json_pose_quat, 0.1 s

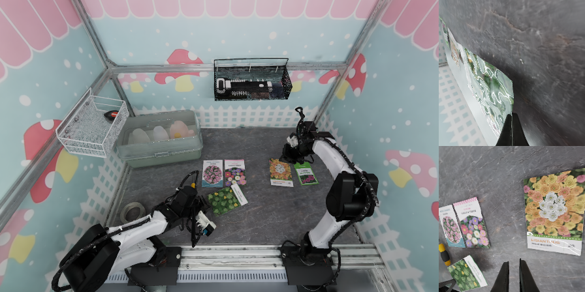R 384 -255 153, 26 35 -90, -18 -90 -40, 11. L 187 92 59, 35 -64 -68, -33 60 -73, 1. Camera -123 55 881, 63 -1 -78, -1 -100 1
{"right": {"position": [0.384, -0.255, 0.153], "rotation": [0.191, -0.968, 0.117, -0.109], "gripper": 0.011}, "left": {"position": [0.187, 0.092, 0.059], "rotation": [0.096, -0.230, 0.888, -0.387], "gripper": 0.001}}

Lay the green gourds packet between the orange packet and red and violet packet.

{"right": {"gripper": 0.012}, "left": {"position": [0.189, 0.092, 0.060], "rotation": [0.096, -0.234, 0.887, -0.386], "gripper": 0.000}}
